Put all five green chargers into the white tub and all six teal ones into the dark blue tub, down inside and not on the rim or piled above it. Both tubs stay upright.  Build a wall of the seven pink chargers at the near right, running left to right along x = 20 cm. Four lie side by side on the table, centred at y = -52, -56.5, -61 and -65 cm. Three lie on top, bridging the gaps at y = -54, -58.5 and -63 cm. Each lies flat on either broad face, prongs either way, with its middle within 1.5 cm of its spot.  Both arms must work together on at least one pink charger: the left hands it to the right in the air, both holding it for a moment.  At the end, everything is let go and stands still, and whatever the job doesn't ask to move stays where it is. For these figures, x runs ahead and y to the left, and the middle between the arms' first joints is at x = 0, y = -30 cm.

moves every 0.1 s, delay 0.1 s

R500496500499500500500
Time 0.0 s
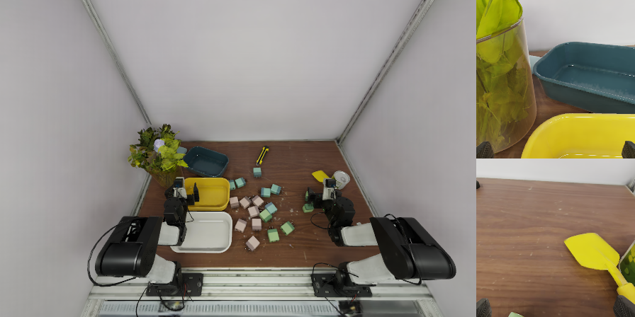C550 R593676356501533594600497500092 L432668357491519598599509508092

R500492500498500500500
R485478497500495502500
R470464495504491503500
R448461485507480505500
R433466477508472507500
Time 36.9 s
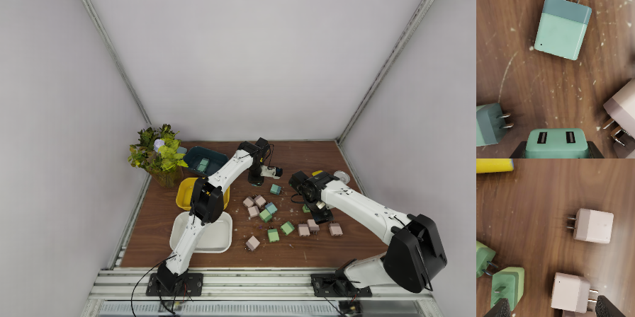C550 R584669322548587509515502401065 L523675366525597503486507401040

R420502519492481510500 L429461544520515505490
R419503521492480510500 L431462543521516507490
R420504520492479510500 L429470539517516510490
R420504520491478510500 L427475537514515511490
R419508520491479509500 L433481540514513510490
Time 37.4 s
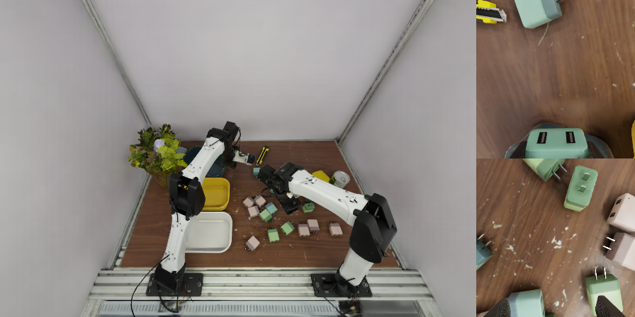C550 R549668334534593517540502409065 L489663386520595523474528407040

R418511521491480508500 L439493542513511509490
R427522521493482507500 L460512525506509508490
R436530521495485507500 L480522510502508506490
R464537510495490504500 L497518499499507503490
R481538504495493502500 L508510495498506500490
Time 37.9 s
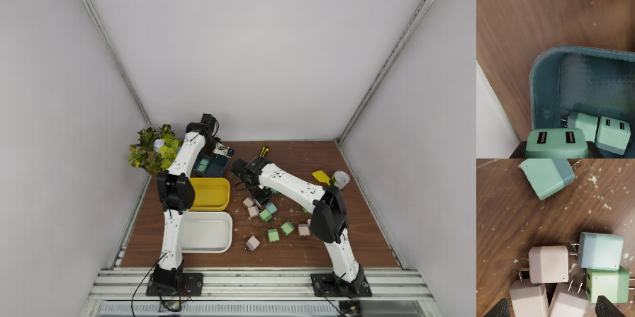C550 R522674345522596520558503418065 L468662398513594533467535413040

R493523499496496501500 L509493499502505498490
R495511500498497501500 L507491500502504498490
R494506501498498502500 L506492499502504498490
R494506500498498502500 L506492499502503498490
R494506500498498502500 L506492499502503498490
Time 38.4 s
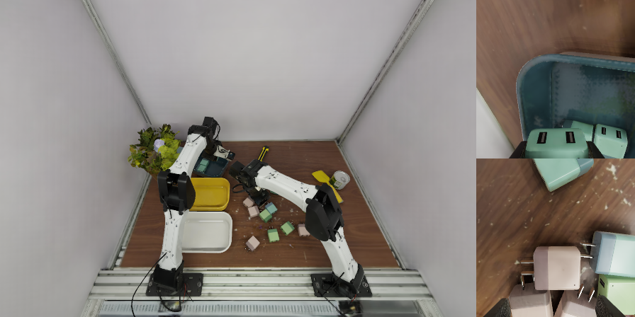C550 R521678345522596519560502420065 L469665397512594532465534413040

R493506499498498501500 L505492498501503498490
R493506499498498501500 L505493497501503498490
R494506499498498502500 L505493497501503499490
R494506500498498502500 L505493497501503499490
R494506500498498501500 L505493496500503499490
R494506499498498501500 L505493496500503499490
R494506499498498501500 L505493496500503499490
R494506499498498501500 L505493496500503499490
R494506500498498501500 L505493496500503499490
R494506500498498501500 L505493497501503499490
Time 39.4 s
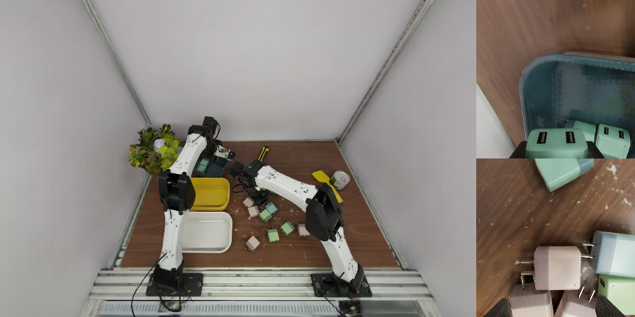C550 R521679345522596519560502420065 L469664398513594532464535413040

R495506500498498501500 L503495497
R495506500 L502495498
R495506500 L501495498
R495506500 L501495498
R494506500 L501495498
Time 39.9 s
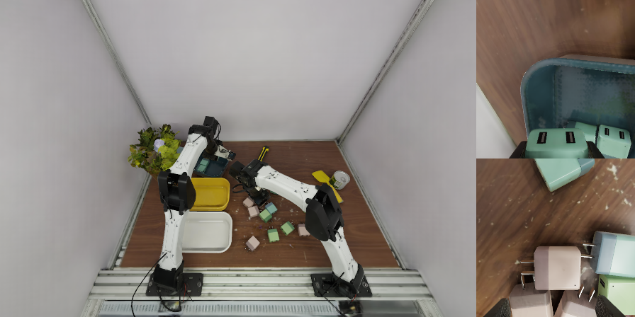C550 R521679345522596519560502420065 L470664397513594532463535414040

R495505500 L501495498
R495504500 L501495498
R496501500 L501495498
R496501501 L501495498
R496501501 L501495499
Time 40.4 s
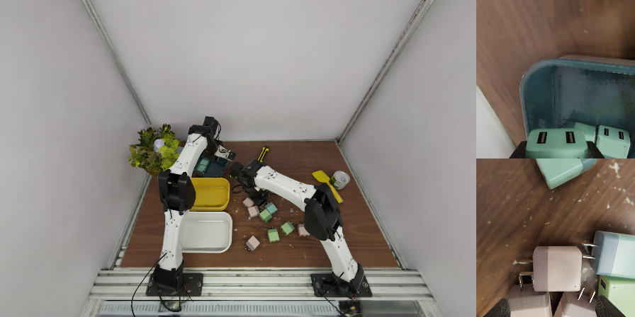C550 R521680345522596518561501421065 L470664397513594532463534414040

R496501501 L501495500
R496501501 L500496501
R496501501
R496501501
R497501500
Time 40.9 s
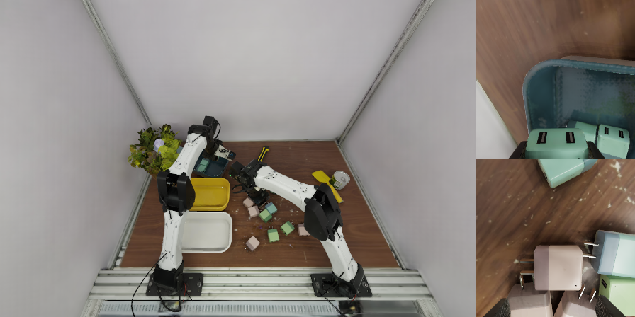C550 R520680345521596518561501421065 L470663397514594532462535414040

R497501500
R498501500
R498501500
R498501500
R498501500
R498501500
R498501500
R498501501
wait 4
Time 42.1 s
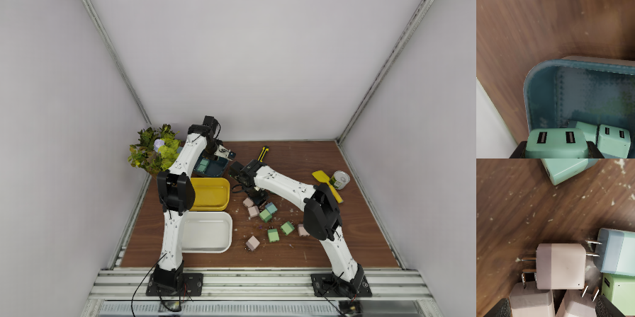C550 R520680345521596518561502421065 L470663397514593533462536414040

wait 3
R501511504501500501500
R501522509502499503500
R504532508
R507535507500499501500
R506524508
R505516507501501501500
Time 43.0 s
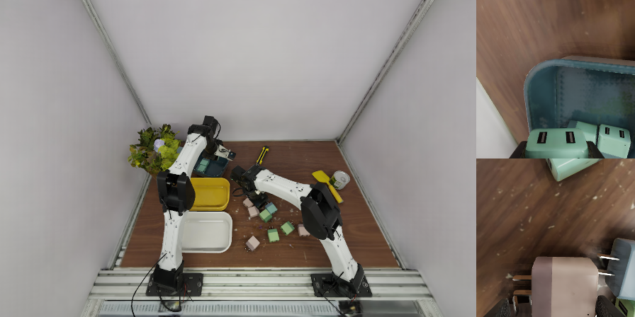C550 R521689346519596518562502422065 L470662397514593533462536415040

R505512503500500500500 L500508506502500499490
R505511500 L500515512505500498490
R506511498499500498463 L501532511505500498490
R506511498498501498463 L502544511504501499490
R505509498499501498468 L501542508503500499490
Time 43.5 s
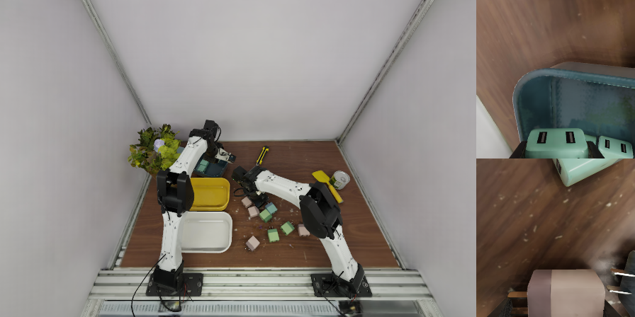C550 R521691348518596519562504422061 L471670396515593532462536415040

R506509498499501498468 L500535508502500500490
R508493495497500498468 L500519508503500499514
R510477492496499497490 L500509508503500499514
R523463483490487497490 L500505506502500500513
R534452475485475498490 L499504504
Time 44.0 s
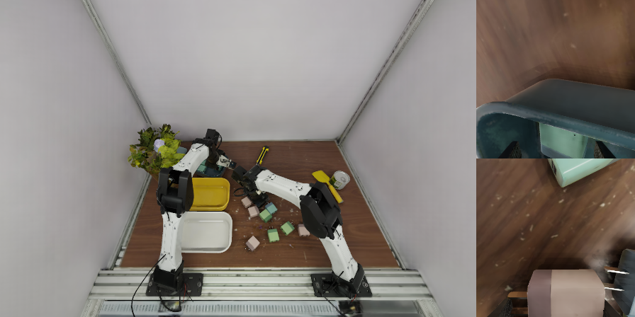C550 R521690347519597517564501423061 L471680397516593534462537415053

R548453470481460500490 L498492496497499501500
R555456468481450503490 L496480490494499501500
R553468469483443506490 L499463486493497500529
R546479471484439509490 L502451484492495499529
R539486474488438511490 L515448474491489497516
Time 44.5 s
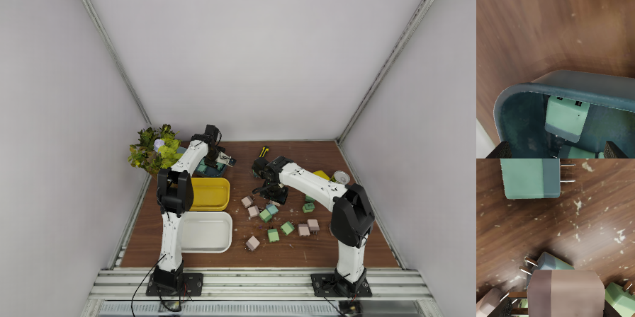C550 R540676339512599504592490461061 L471672397516593533462537415074

R534489478492437514490 L526448465490484494500
R533489478496438516490 L543476450485478493500
R532487479499438518490 L552494441484474492500
R532487479502439518490 L556509439483470492500
R531488478504440519490 L554516443484466493500
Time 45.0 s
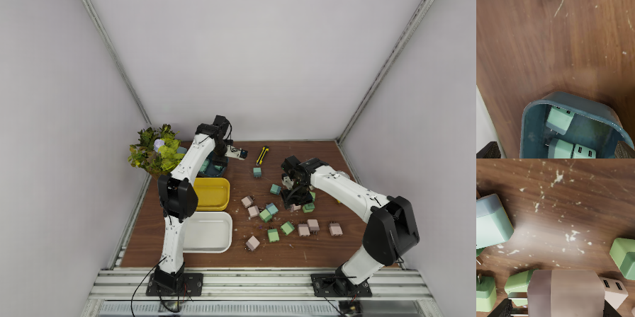C550 R557673331498600495596503529061 L486655383519594528480531407082

R530490477507441518490 L553519450486463494500
R530491475508443518490 L552520452486461495500
R530493474511445517490 L551521451487461497500
R530495473513446517490 L551521450487461499500
R530501474515449515490 L551525451489462500500
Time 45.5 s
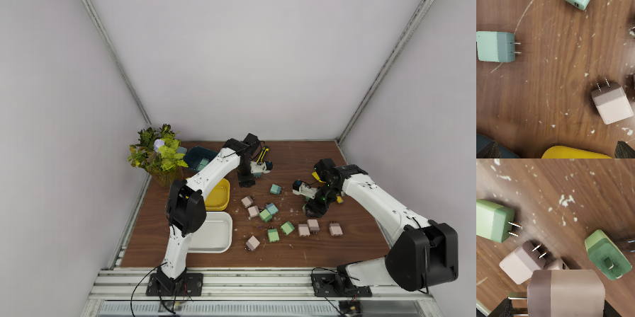C550 R573670324483598495559514579061 L510662359518597515515512402082

R529506477518451514490 L552530452490464501500
R524517480518455512490 L545540459491469503500
R518525485518460510490 L540548467493474504500
R506527489514470508490 L523552483495480506500
R499525493509480507490 L509551494497486506500
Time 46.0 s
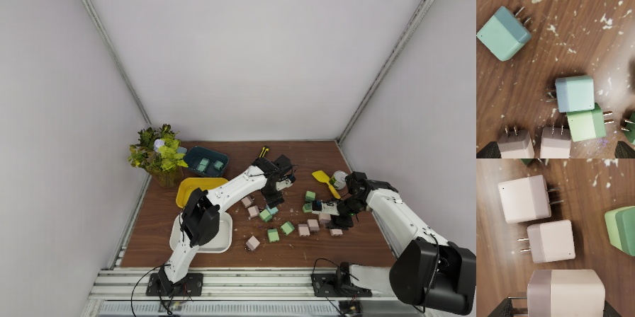C550 R587677315473596498515506599061 L532669339518598509543500409082

R499514497506488502490 L499534502497491505500
R504507498502493498490 L496519503497494503500
R504502498501497498490 L497512504498496503500
R503502496 L497512505499496503500
R501500496 L497513504499497504500
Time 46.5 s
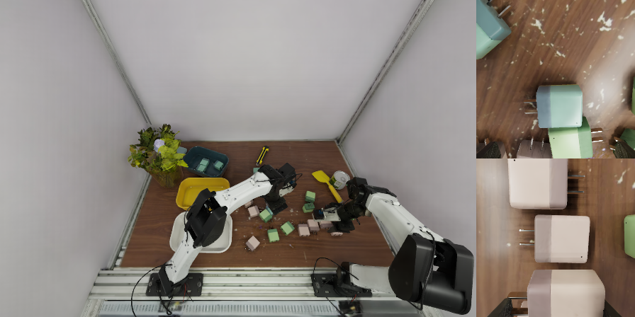C550 R589682315473596498500502600061 L534675336516599507549498413082

R500500496 L497513504499497504500
R499500496 L497513504499497504500
R499500496 L497513504499497504500
R499500497 L497513504499497504500
R499500496 L497513504499498504500
R499500496 L497513504499498504500
R499500496 L497512504499498503500
R499500496 L497510504499498503500
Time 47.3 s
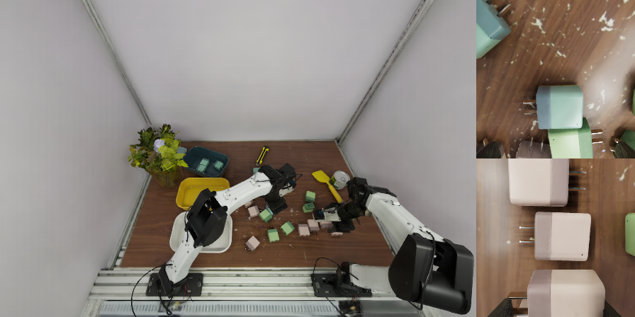C550 R589682315474596498500502600061 L534675336515599507549498413082

R499500496 L497510504499498503500
R498500496 L497510504499498503500
R498500496 L498510504499498503500
R498499497 L497510504499498503500
R498499498 L497509503499499503500
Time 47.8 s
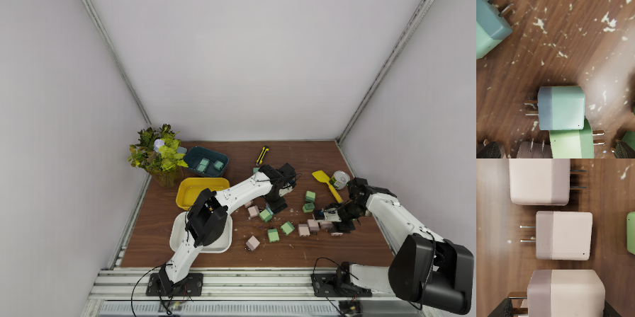C550 R589682314474596498500502600061 L534676337515599506550498413082

R498499498 L497507502
R498499498 L498506501
R498499498 L498506501
R498499498 L498507502
R498499498 L498507502
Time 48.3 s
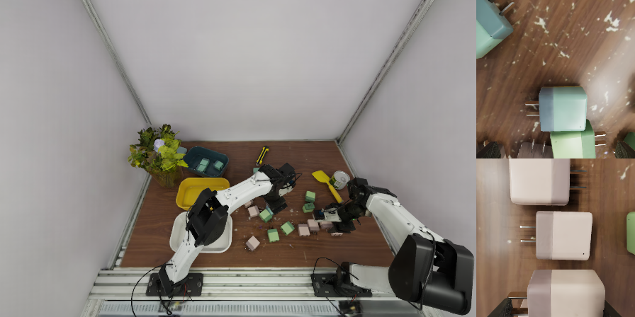C550 R589682314474596498500502600061 L534676337515599506550498414082

R498500498 L498507502
R498500498 L498507502
R498500498 L498507501
R498500499 L498506501
R498500499 L497503501
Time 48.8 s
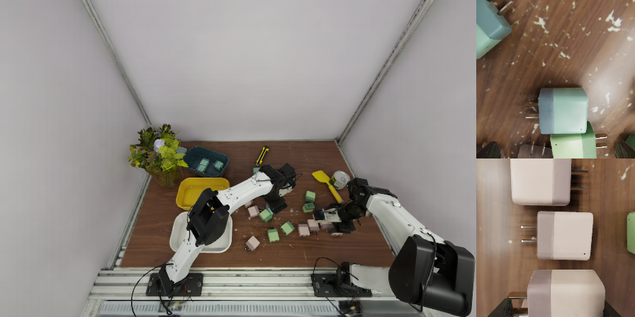C550 R589682314474597499500501600061 L534677337514599506550498414082

R498500499 L498501501
R498500499 L498501501
R498500499 L499501501
R498500499 L499501501
L499501501
L499501501
L499501501
L499501501
L499501501
hold
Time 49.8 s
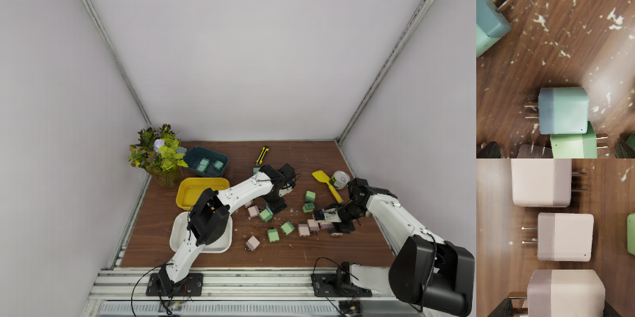C550 R589682314473596499500501600061 L533678337513599505550498414082

L502515503501499500505
L505528505501499500505
L506534505
L504536504
R505511501500500498490 L502526502
R510522502500501497490 L502516502501500500500
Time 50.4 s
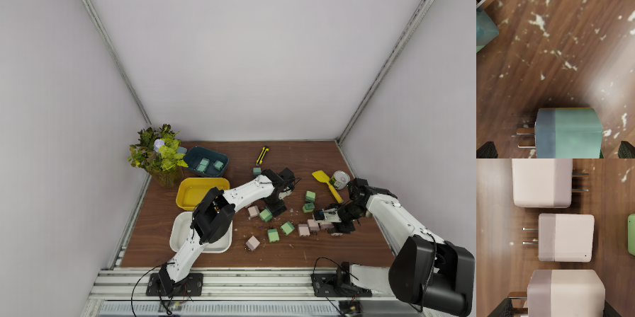C550 R589682314473596498500502600061 L534687338512599505551498414087

R509526503500501497490 L502510502
R509526505501501497490 L501509501
R508519507502500497490 L500510500
R508514507502500497490 L500509499
R507510506501500497490 L499510499500500501460
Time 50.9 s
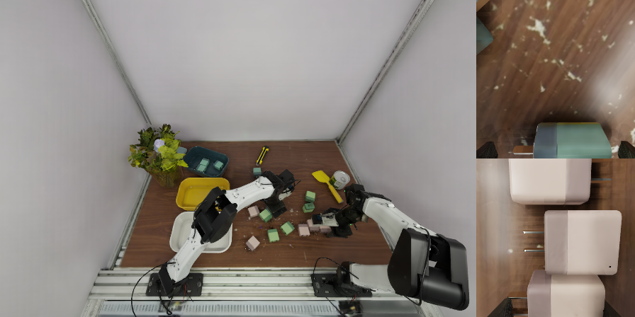C550 R589689312473596497502504600061 L535689339513599506551498414087

R506509505501500497490 L498511498500500501460
R506507503500500497527 L498510498500500501460
R506506503500499497527 L498510498500500501468
R506505503500499497523 L494495495499500502468
R506505503 L491481493498501504468
